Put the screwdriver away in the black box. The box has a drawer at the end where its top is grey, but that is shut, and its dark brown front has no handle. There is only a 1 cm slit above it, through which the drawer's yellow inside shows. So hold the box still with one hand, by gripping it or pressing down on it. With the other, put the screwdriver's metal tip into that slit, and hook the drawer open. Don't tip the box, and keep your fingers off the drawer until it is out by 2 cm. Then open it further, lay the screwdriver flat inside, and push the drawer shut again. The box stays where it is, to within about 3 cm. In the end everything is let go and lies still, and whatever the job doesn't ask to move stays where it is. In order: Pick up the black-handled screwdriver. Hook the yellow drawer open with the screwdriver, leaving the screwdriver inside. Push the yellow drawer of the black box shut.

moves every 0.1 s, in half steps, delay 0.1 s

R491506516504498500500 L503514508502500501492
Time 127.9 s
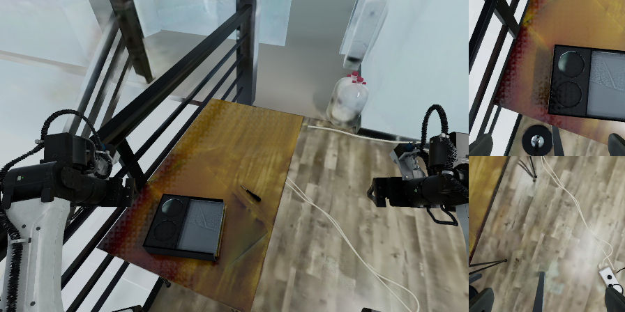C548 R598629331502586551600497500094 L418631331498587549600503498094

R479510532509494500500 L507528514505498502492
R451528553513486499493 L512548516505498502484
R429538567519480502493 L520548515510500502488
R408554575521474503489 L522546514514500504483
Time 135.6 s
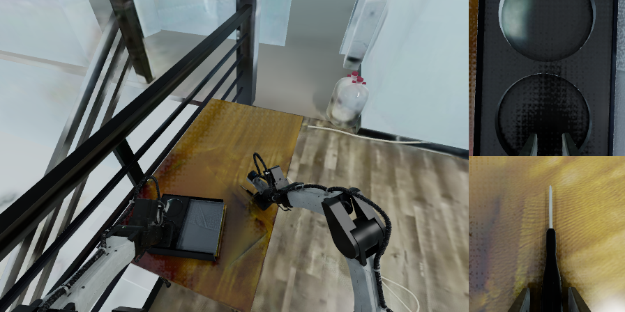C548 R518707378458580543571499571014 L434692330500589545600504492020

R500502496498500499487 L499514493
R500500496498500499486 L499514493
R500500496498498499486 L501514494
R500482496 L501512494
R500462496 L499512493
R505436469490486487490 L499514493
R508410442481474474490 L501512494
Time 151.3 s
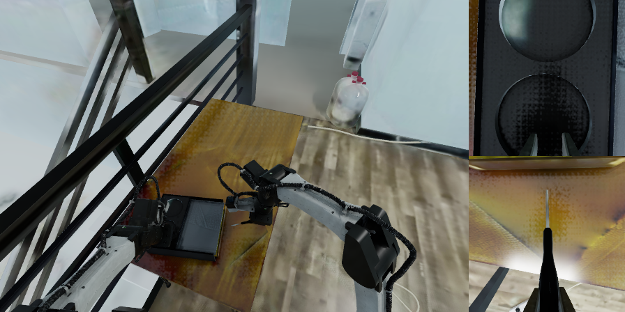C548 R512680340484599502510499600015 L434692330500589545600504492020

R475492487494500478490 L501512494
R475502491497500488490 L499512493
R494502489495500491490 L499512493
R501494492496500494490 L501512494
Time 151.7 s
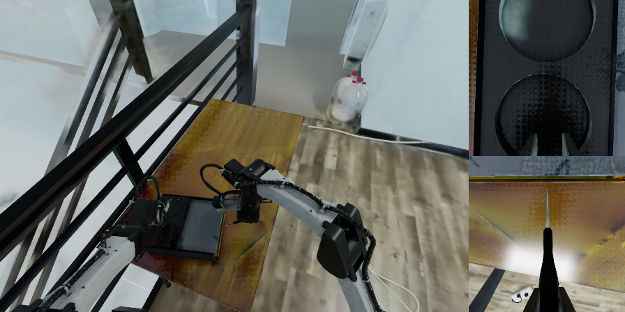C548 R505680340492600501508500600015 L434692330500589545600504492020

R509490491498502495490 L501512494
R509490491 L501512494
R509490491 L499512493
R509490491 L499512493
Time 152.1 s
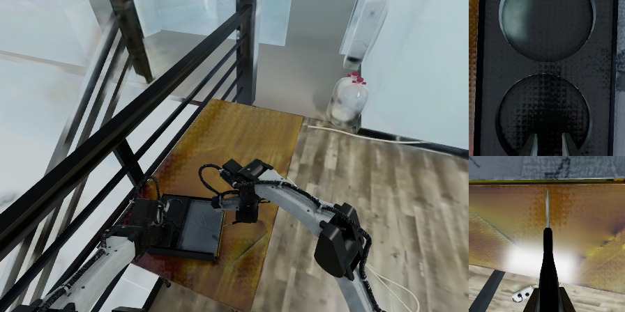C548 R505680340492600500509501600015 L434692330500589545600504492020

R508490492 L499512493
R505492493 L499512493
R502494496 L501512494
R501496498 L501512494
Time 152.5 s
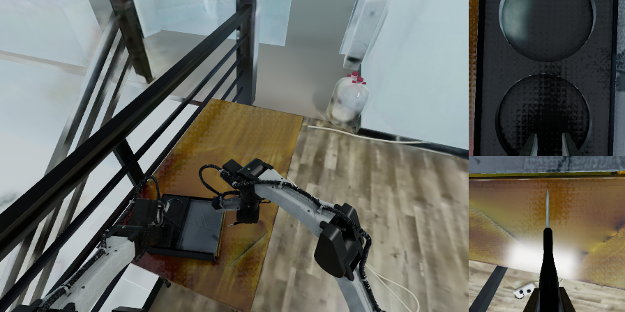C548 R506679339494600499509501600015 L434692330500589545600504492020

R498496499 L501512494
L499512493
L499512493
L501512494
L499512493
L499512493
L501512494
L501512494
R496498500 L499512493
R491500500 L499512493
R484502502 L501512494
R481504503 L501512494
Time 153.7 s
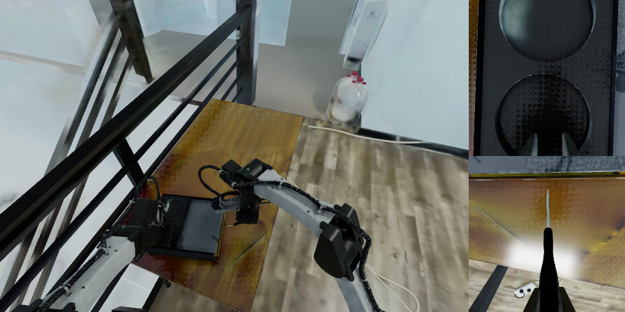C548 R505679339494600500509501600015 L434692330500589545600504492020

R481510505 L501512494
R484520502 L499512493
R491526500495500496490 L501512494
R498524499494500493490 L501512494
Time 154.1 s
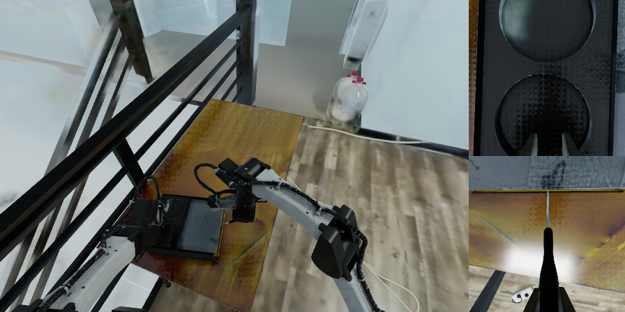C548 R502677339492600502509499600015 L434692330500589545600504492020

R501520498495500496490 L501512494
R502518501495500496490 L499512493
R503520499495500496490 L499512493
R503520499495500496490 L499512493
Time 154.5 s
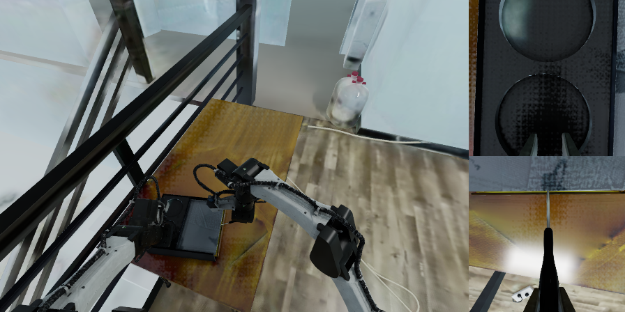C548 R502678339492600501509499600015 L434692330500589545600504492020

R502516501 L501512494
R502512501 L501512494
R499506502 L499512493
L499512493
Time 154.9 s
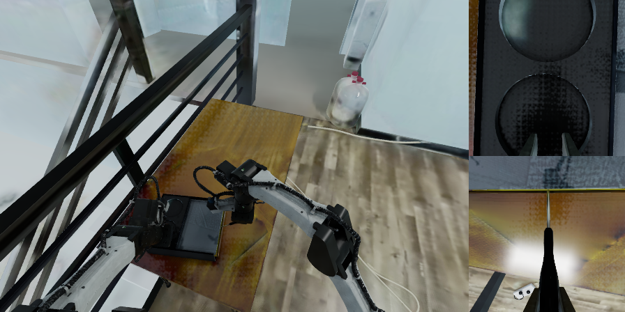C548 R502680339495600499509501600015 L434692330500589545600504492020

R500496500 L501512494
R500496500 L501512494
L499512493
L499512493
L501512494
R496504500 L501512494
R492510499499502497490 L499512493
R483518499499502493490 L499512493
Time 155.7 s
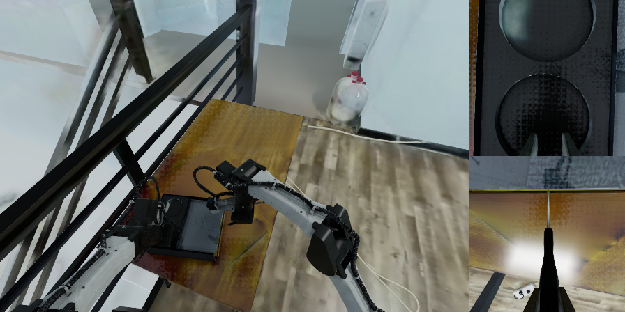C548 R502680339495600499509501600015 L434692330500589545600504492020

R475528498499502488490 L501512494
R471536496497500488490 L501512494
R474536495498498486490 L499512493
R497520497499498487490 L499512493
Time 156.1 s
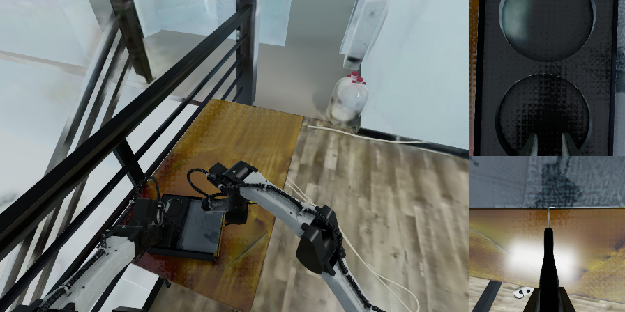C548 R497684340497600499509501600015 L434692330500589545600504492020

R521506496501500487490 L501512494
R544494495501500487490 L501512494
R554490497500500489490 L501512494
R570484496504498491490 L499512493
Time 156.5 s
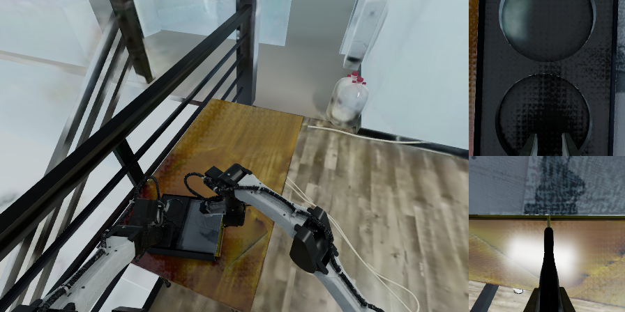C548 R497687340501600499508501600015 L434692330500589545600504492020

R583482500504498495490 L499512493
R593482497504496495490 L501512494
R593482497504494495490 L499512493
R591482497506492496490 L499512493
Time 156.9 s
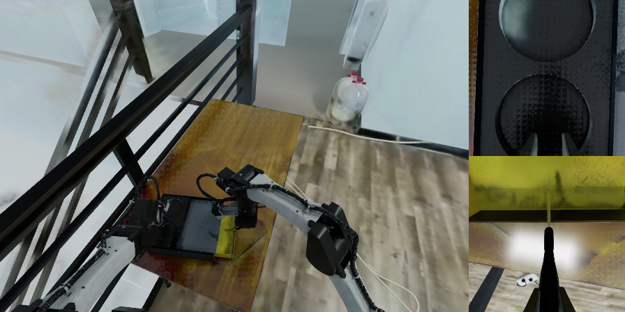C548 R509686338505600497510503599015 L434692330500589545600504492020

R591482497506492496490 L499512493
R592482495506492496490 L501512494
R592482495506492496490 L501512494
R592484495506492496490 L499512493
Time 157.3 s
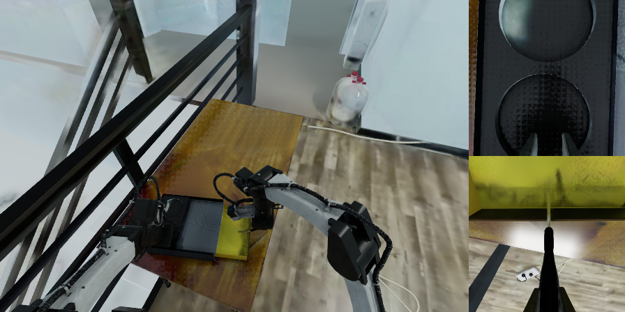C548 R522686336506600496510503599015 L434692330500589545600504492020

R593484493504494495490 L499512493
R581484494504496495490 L499512493
R569486493504496495490 L501512494
R546488494506496496490 L499512493
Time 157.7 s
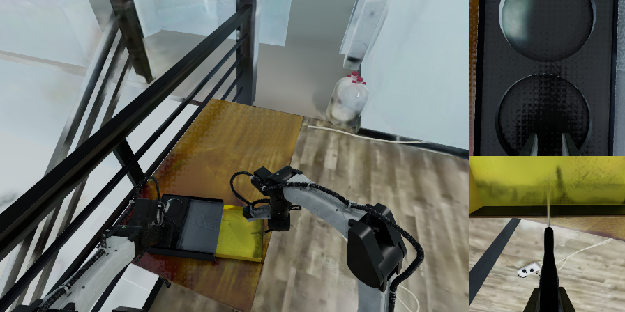C548 R534685335506600495511504599015 L434692330500589545600504492020

R530488496506494496490 L501512494
R521488498506494496490 L501512494
R518488499505494498490 L499512493
R518490499505496498490 L501512494
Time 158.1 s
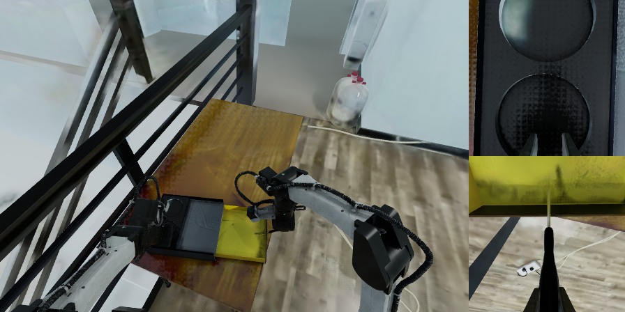C548 R536685335507600496510504599015 L434692330500589545600504492020

R519490497505496498490 L501512494
R516490498503496497490 L501512494
R513492501 L499512493
R506498501 L499512493
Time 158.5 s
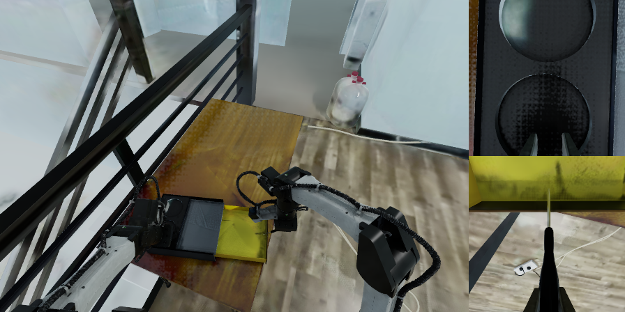C548 R538684335507600498509502600015 L434692330500589545600504492020

R503500497 L501512494
R503500497 L501512494
L499512493
L499512493
L501512494
L501512494
R481498503501500513490 L499512493
R459498508503500528490 L499512493
R434494515507500549490 L499512493
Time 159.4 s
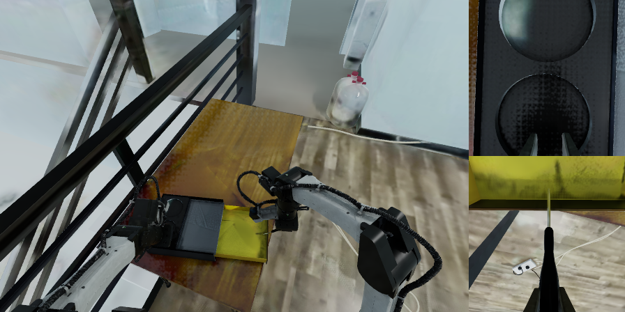C548 R538684335507600498508501600015 L434692330500589545600504492020

R407488522509498568490 L501512494
R386482531514498583490 L501512494
R373478536517496591490 L499512493
R367482538520494594490 L499512493
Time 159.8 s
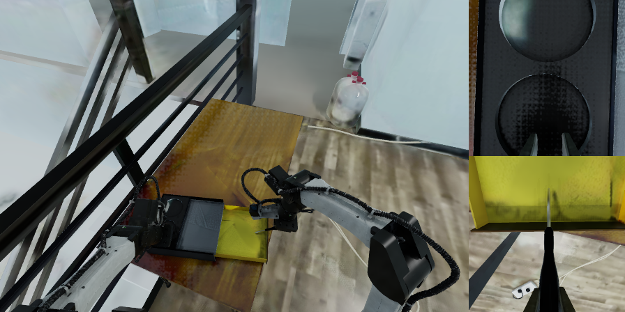C548 R533684335486599501510501599015 L434692330500589545600504492020

R361482542521494597490 L499512493
R366496541521494592490 L501512494
R369502540519494590490 L501512494
R394524532516496568490 L499512493
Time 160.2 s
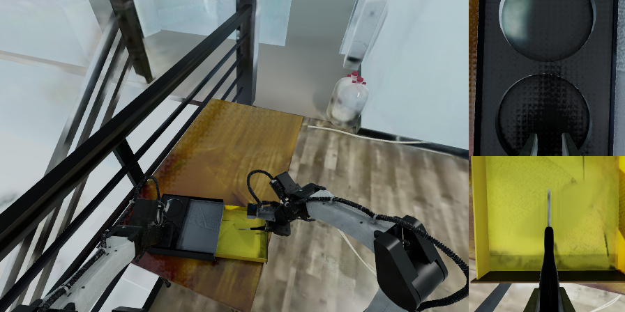C548 R522690336455589505510500599015 L434692330500589545600504492020

R414540527511498549490 L499512493
R420546524507498534490 L499512493
R423552516500498524490 L501512494
R428542505497496521490 L501512494
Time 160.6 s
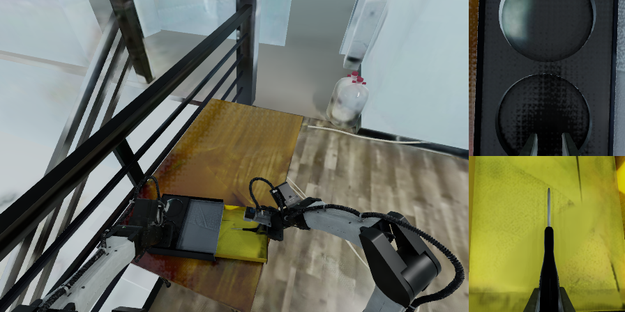C548 R516698338444582509512497599015 L434692330500589545600504492020

R436530500496494518490 L500514491
R449516502498494519490 L499512493
R455510502498496519490 L501512494
R458508501497496516520 L501512494
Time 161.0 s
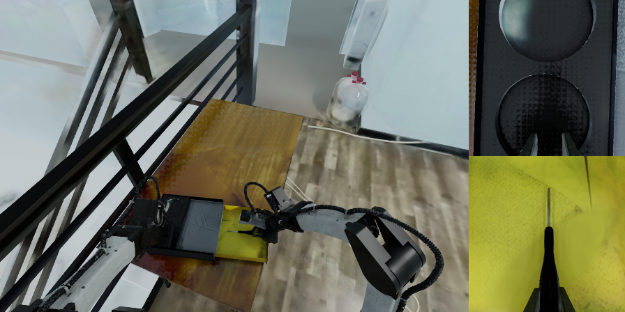C548 R512703338443581508512498599015 L434692330500589545600504492020

R461506500497494516520 L499512493
R461506500497494516516 L499512493
R461506500497494516500 L501512494
R463500499498496514500 L501512494
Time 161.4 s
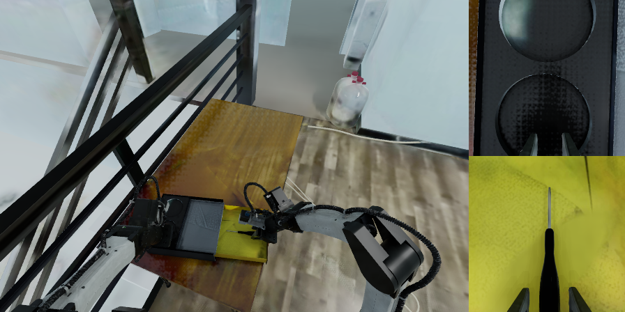C548 R511704338442581508512499599034 L434692330500589545600504492020

R471492502501496513500 L499512493
R486476496497496507500 L499512493
R500464489492496503500 L501512494
R516432489495496502500 L501512494
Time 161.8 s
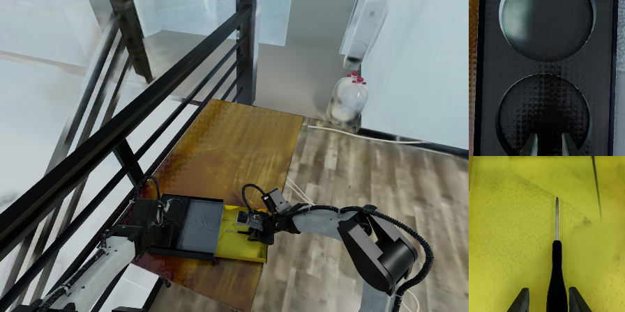C548 R508705337439579505510501599034 L434692330500589545600504492020

R526400490499494502500 L499512493
R560396492507492505500 L499512493
R590406498514490508500 L501512494
R616442499512492507500 L501512494
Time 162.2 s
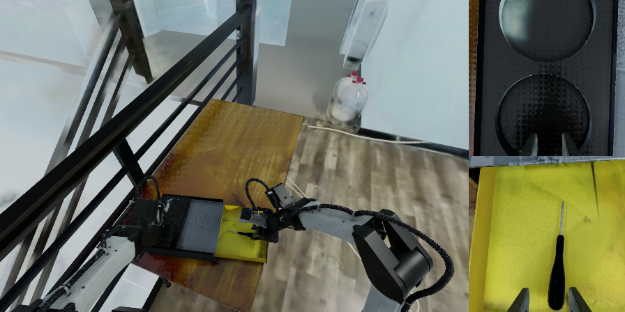C548 R513695336438578504509503600034 L434692330500589545600504492020

R625480490509494504500 L501512494
R591522483506494501500 L499512493
R551544488506494501500 L501512494
R518548484504492502500 L501512494
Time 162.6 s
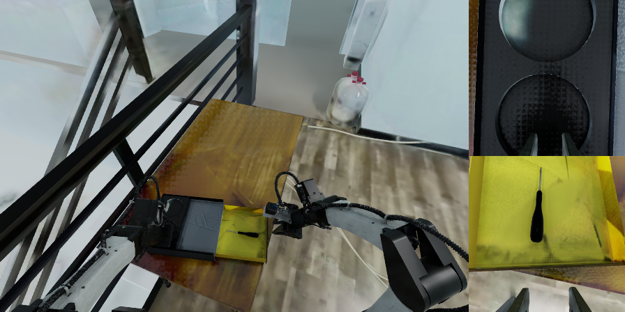C548 R531694338437577508513500599034 L434692330500589545600504492020

R502546486502492501500 L501512494
R500534489 L499512493
R502516495 L499512493
R501502498504496502500 L501512494
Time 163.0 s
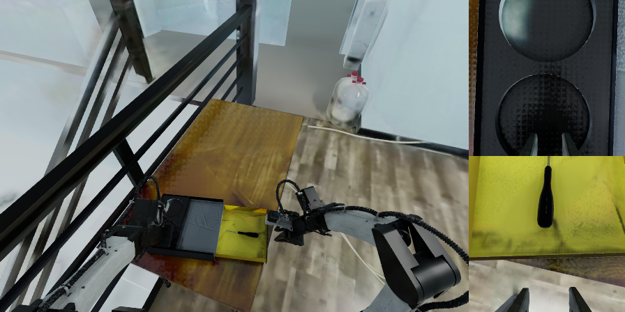C548 R532701335437578506512502599034 L434692330500589545600504492020

R501500498504496502500 L501512494
R502502496 L499512493
R502502495 L501512494
R502502495 L501512494
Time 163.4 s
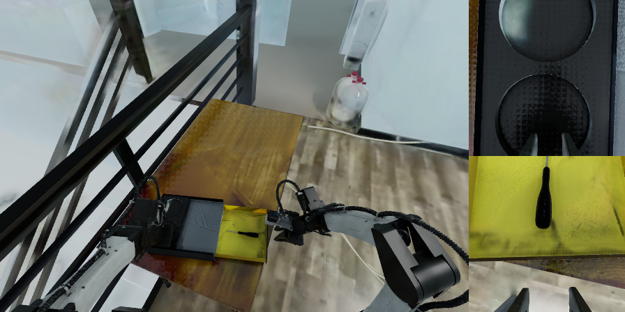C548 R532701336437577507512501599034 L434692330500589545600504492020

R502500496 L499512493
L499512493
L501512494
L499512493
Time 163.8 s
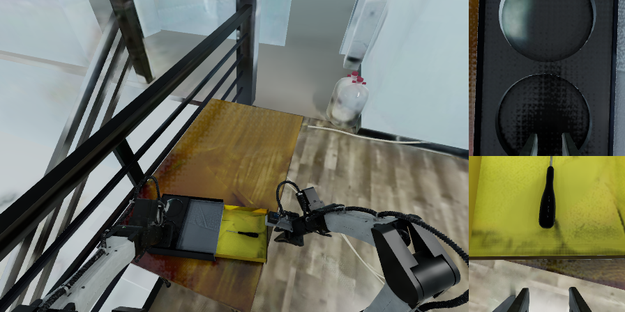C548 R532701335436577506510500599034 L434692330500589545600504492020

R485500504500502500500 L499512493
R470498509500506500500 L501512494
R450498513500506500500 L501512494
R437500518498508499500 L499512493
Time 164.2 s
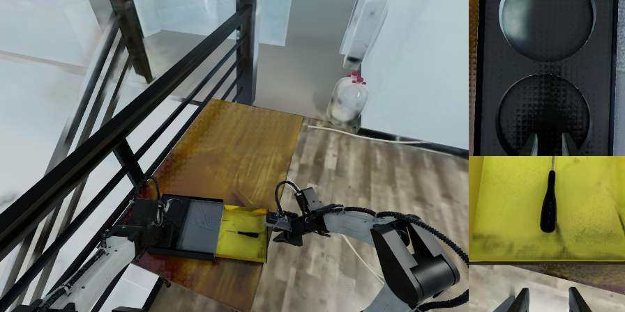C548 R530701335436576506509500600034 L434692330500589545600504492020

R424500528499510497500 L499512493
R413494538502512496500 L501512494
R402490540505512498500 L501512494
R398490538505512498500 L499512493
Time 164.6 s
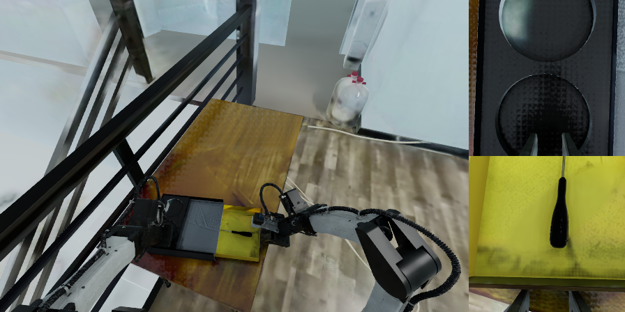C548 R518703334437577502508503600034 L434692330500589545600504492020

R398490538504512500500 L499512493
R396492537504512500500 L501512494
R396490537504510500500 L501512494
R394490536506510501500 L501512494
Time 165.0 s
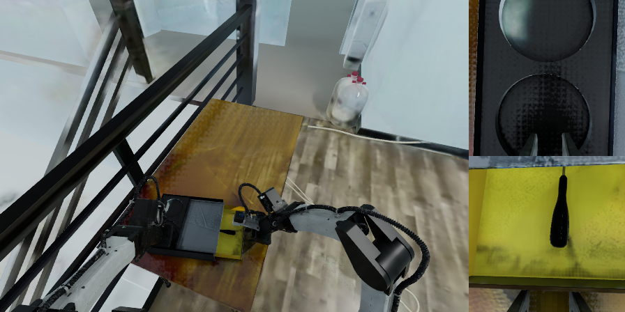C548 R503703336437578502507504600034 L434692330500589545600504492020

R408490534506510501500 L499512493
R423490531506510501500 L499512493
R439490530506510501500 L501512494
R446490529506510501500 L501512494
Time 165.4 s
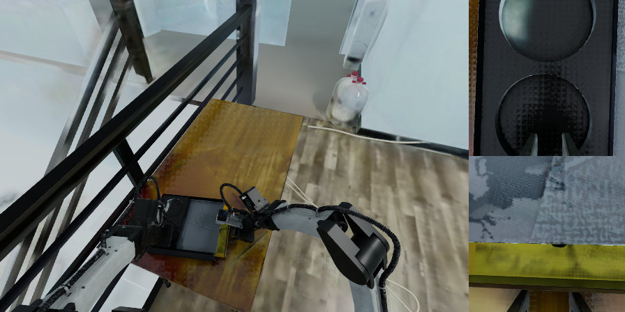C548 R490704337437578502506503600034 L434692330500589545600504492020

R448488528506510501500 L499512493
R450488528506508501500 L501512494
R463488525507508499500 L501512494
R472488525506508501500 L501512492
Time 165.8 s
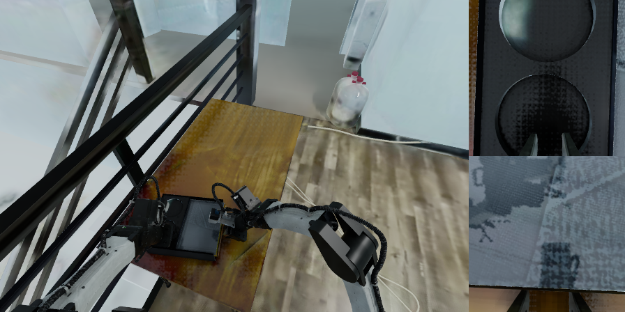C548 R485704338437578502507503600034 L434692330500589545600504492020

R471486520508506501500 L501512492
R471486520509506504500 L501512494
R473486521509506504500 L501512492
R473486521509506504500 L501512492
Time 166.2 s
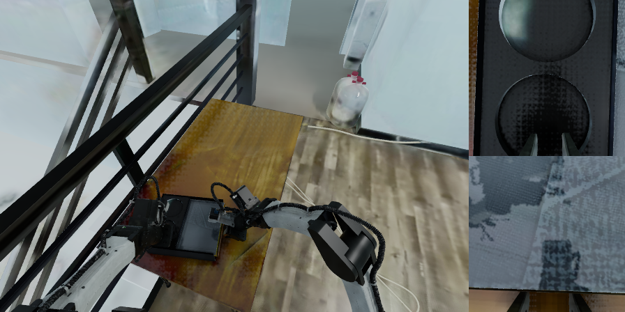C548 R485704339439579502508504600034 L434692330500589545600504492020

R486482518508502506500 L499500473487500501500
R501476513510500507500 L497486453478500501500
R533470506508498506500 L497446437478500501505
R566462499505498502500 L497404429478500501505
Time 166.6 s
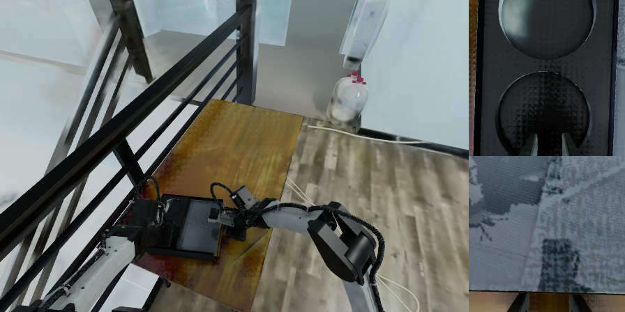C548 R485704339439579502508504600034 L434692328500591542600504492021

R585432491504498502511 L497374429489500500527
R589396496503500503511 L495366428498500499525
R572382495505500504516 L496396435501500498524
R563388486503498503511 L498418449503500499512
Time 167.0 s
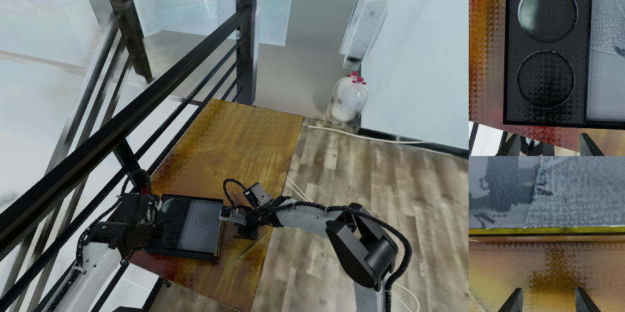C548 R496697339439579504510502600047 L434674321500591542600504492051

R550416487502498501510 L499450467500500500506
R538436493500500500505 L500468480
R526456496 L499476487
R514462498 L500476491
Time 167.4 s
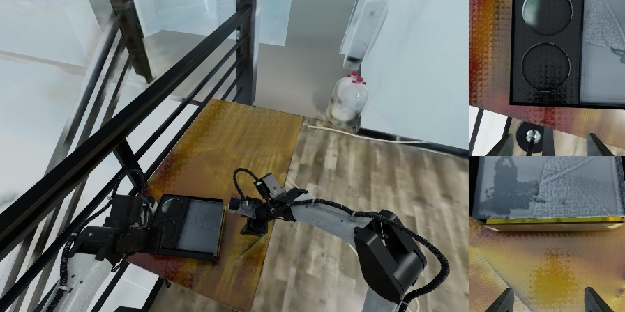C548 R502687339438578505510502599059 L434669317500591543600504492059

R509460500 L501474494
R505458502507500505500 L500474496
R505458504507498505500 L499478497
R505458504507498505500 L499486497
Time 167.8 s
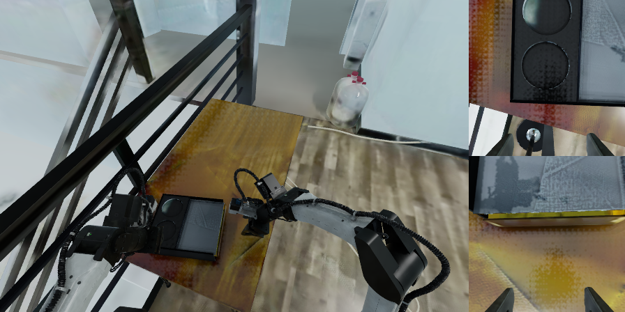C548 R503687338439579504510503599059 L434667317500590543600504491059

R503462503507500505500 L499494497
R503476503
R503492499
R503504499
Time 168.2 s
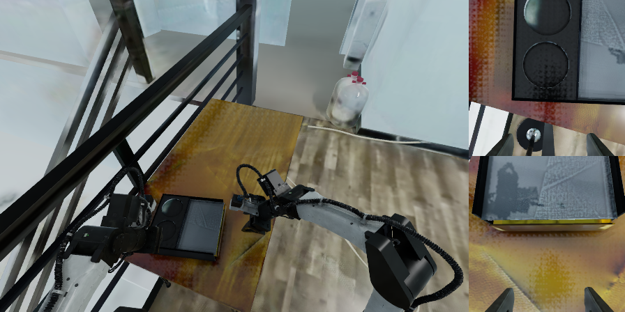C548 R503681339437577506510500600059 L434666316500590543600504492059

R502506501
R500506500
R500506500
R500506500
R500506500
R500506500
R500506500
R500506500
R500506500
R500506500
R500506500
R500506500
R500506500
R500506500
R500506500
R500504500
R500504500
R500504500
R500504500
R500504500
R500506500
R501506498
R501506498
R501504498
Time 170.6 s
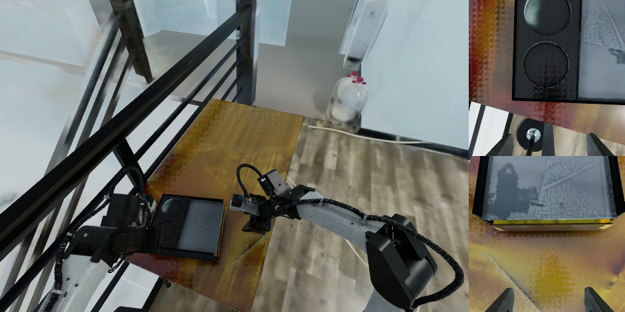C548 R503681339437577507510500600059 L434666316500590543600504492059

hold
